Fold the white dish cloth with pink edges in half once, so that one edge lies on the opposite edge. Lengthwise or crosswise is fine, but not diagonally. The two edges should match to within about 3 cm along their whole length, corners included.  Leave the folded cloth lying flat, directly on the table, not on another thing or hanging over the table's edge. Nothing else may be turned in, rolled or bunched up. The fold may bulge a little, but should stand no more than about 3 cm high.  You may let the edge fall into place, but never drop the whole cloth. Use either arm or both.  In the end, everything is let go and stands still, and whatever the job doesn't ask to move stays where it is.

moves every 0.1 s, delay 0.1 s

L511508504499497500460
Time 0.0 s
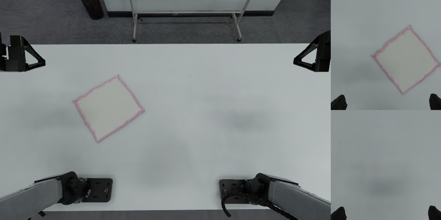C567 R583563300502586551600499498093 L420568302499589546600501500093

L522517507499493500460
L539532513497487499471
L547540516497480498492
L549542520499474499500
L548545523500470499500
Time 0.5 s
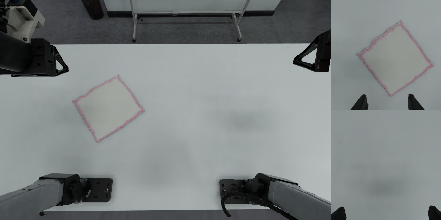C567 R583563300502586551600499498093 L435578305498591540600500504046

L545549525499468499500
L544551525500467499500
L542552525500468499500
L542555523500469499500
L535555519500471500500
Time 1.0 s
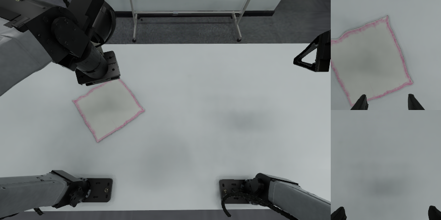C567 R583563300502586551600499498093 L458599313488594533595501531046

L530553517500473500500
L519543513502477500500
L511535511502480500500
L503522508503485500500
L499516504502489501500
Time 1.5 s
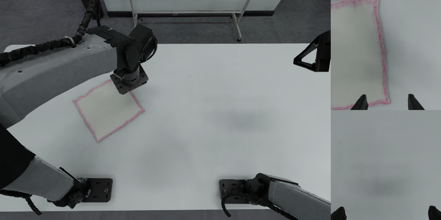C567 R583563300502586551600499498093 L469619319482595526584501554046

L496510500501493502500
L494508497499496503500
L493508495498497504500
L493508494497498505500
L493508493497498505500
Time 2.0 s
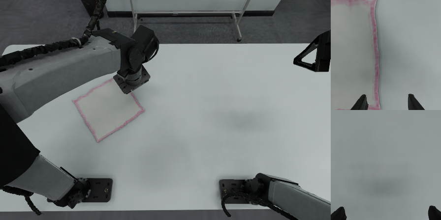C567 R583563300502586551600499498093 L470621321483594528580496560046

L493508493497498505500
L494506494497499504500
L495504495498500503500
L496502495
L497501496
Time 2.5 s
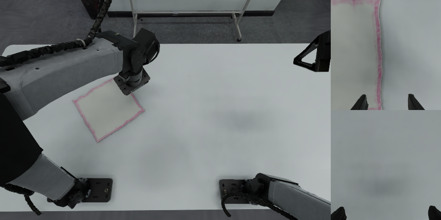C567 R583563300502586551600499498093 L469623320480594527579500561046

L499499498
hold
hold
hold
hold
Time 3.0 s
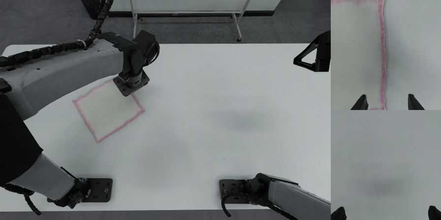C567 R583563300502586551600499498093 L468623319479594526579501561046

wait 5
L498513501
L496527502
L495542503
L496549506
L499542509
L499532511502499498500
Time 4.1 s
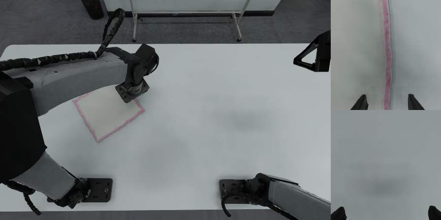C567 R583563300502586551600499498093 L467634317478594524580504560046

L500518512503499498500
L500512510503499498500
L499510506
L497509503
L497509502
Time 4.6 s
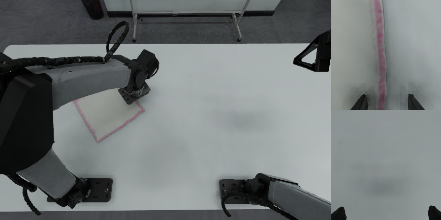C567 R583563300502586551600499498093 L468639319479594527580501560046

L496509501
L496509501499500500493
L496509501499500500493
L497508501499500500460
L498507501499500500460
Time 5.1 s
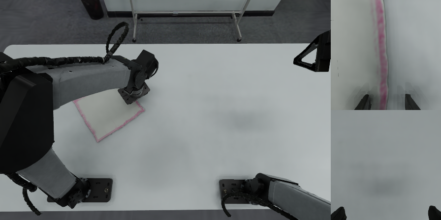C567 R583563300502586551600499498093 L467640320478594527580501561030

L501508499499500499480
L500507496497500500492
L499506495497500500492
L499505495497500500492
L499493495
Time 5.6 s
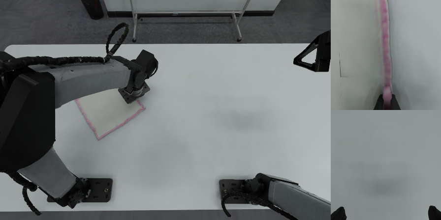C567 R583563300502586551600499498093 L467640321479593529579500561008

L499482495
L495463492500500496492
L492444490503500493492
L493447492504500493492
L497455497506500495492
L501473499504501497492
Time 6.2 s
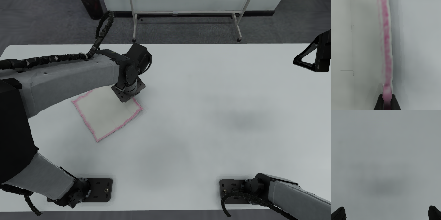C567 R583563300502586551600499498093 L465632319483595528579496562008

L501483499503501499492
L502483500503501499492
L502482501504501499492
L502482503504500499492
L502484504504500499492
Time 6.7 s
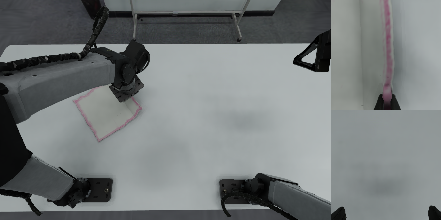C567 R583563300502586551600499498093 L464630318484595527579496561008

L502489504503500499492
L502494504
L501496504
L501497503
L500498503
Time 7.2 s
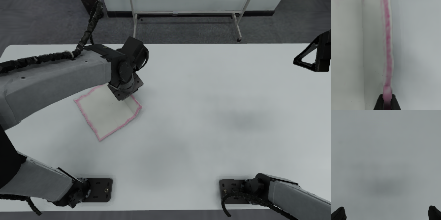C567 R583563300502586551600499498093 L465627318485594529579494561008

hold
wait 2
L495490497503500497492
L490480493505500494492
L480470484508500490492
L471466478510500486492
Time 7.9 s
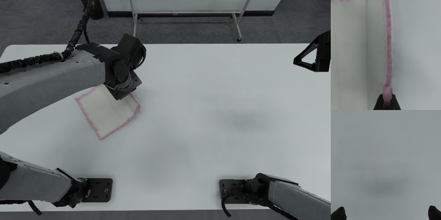C567 R583563300502586551600499498093 L463622317487593534579489561008

L464474471510501483492
L463482468511502482492
L462495466511504481492
L464504467511506480492
L466515469512507479492
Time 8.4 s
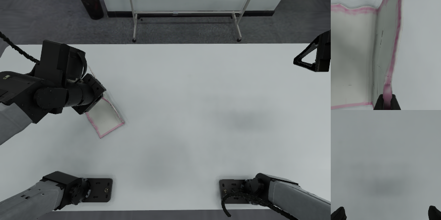C567 R583563300502586551600499498093 L443610303502587549570464561008

L469521471514509479492
L475530473515511479492
L480533477517513480492
L490535484517515483492
L496533491518516487492
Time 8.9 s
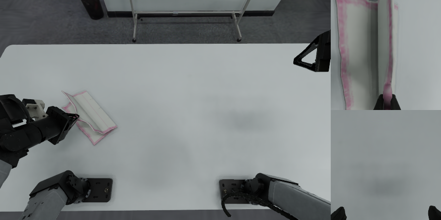C567 R583563300502586551600499498093 L422623288516579559555443561008

L502527499516516492492
L503523502514514496492
L504516505513511499492
L503511507512508500492
L503505507510506500492
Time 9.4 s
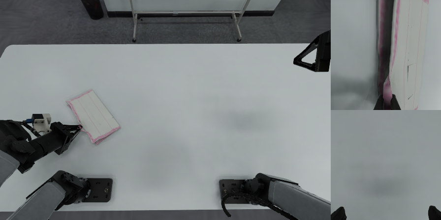C567 R583563300502586551600499498093 L420636284529573562554434552008

L504501506508504499492
L504498505507503498492
L506499503505503497492
L507499502504503496492
L507500501504502496492
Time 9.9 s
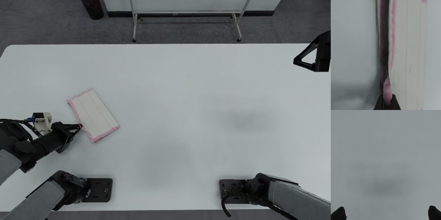C567 R583563300502586551600499498093 L419637285529571565558433547008

L507500501503502496492
L505500500502501497492
L503499501
hold
hold
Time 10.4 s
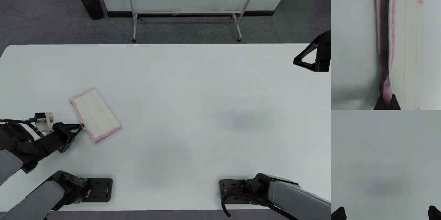C567 R583563300502586551600499498093 L421637285532568566556430544008

hold
hold
L500500499500500500518
L500500499500500500518
L500500500500500500515
hold
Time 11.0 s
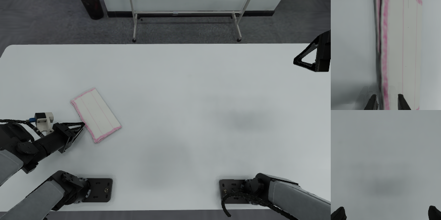C567 R583563300502586551600499498093 L421637285532567567556430544025

hold
hold
L494491495500500500520
L487482491500500500520
L483463488500500500511
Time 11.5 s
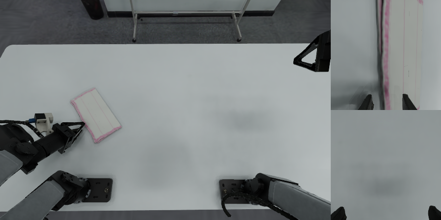C567 R583563300502586551600499498093 L420636284532567567555430545039

L484449487
L493440486499504499500
L502439486498505497500
L512460487497505495500
L515480489497504494500
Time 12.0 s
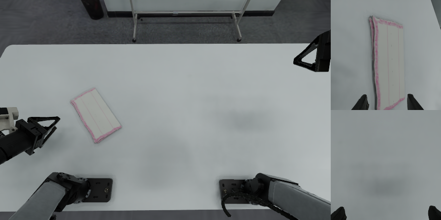C567 R583563300502586551600499498093 L410616282527567569559432544045

L515496491496502493500
L510498495497501495500
L505497498499501497500
L503497499
L502497500
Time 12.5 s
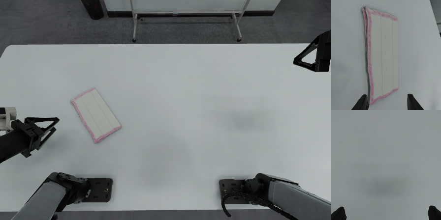C567 R583563300502586551600499498093 L414614280531568567556430544045

L500497500
L499497501
L499498501
hold
hold
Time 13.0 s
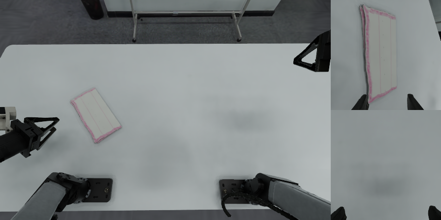C567 R583563300502586551600499498093 L414613280532567566556430544045

hold
hold
hold
hold
hold
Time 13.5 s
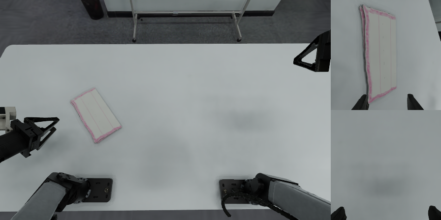C567 R583563300502586551600499498093 L414613280533567566556430544045

hold
hold
hold
hold
hold
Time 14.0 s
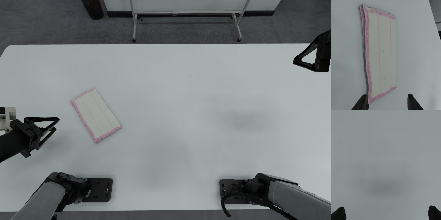C567 R583563300502586551600499498093 L414613280533567566556430544045

hold
hold
hold
hold
hold
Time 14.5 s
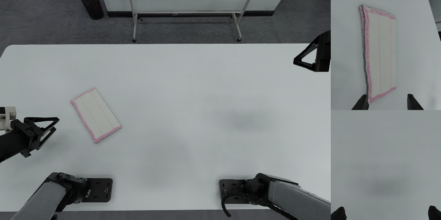C567 R583563300502586551600499498093 L414613280533567566556430544045

done
